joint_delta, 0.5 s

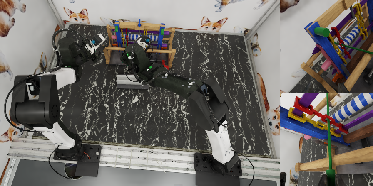R joints 51 129 98 4 15 60, 463 135 140, 77 46 -45, 1 -71 -71, 11. L joints 4 102 50 37 39 37, 480 244 179, 81 -55 -20, -57 -67 -47, 33. Camera -33 35 801, 40 3 -92, 8 -100 1

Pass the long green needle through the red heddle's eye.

R500499501500500500526 L500500500500500500501
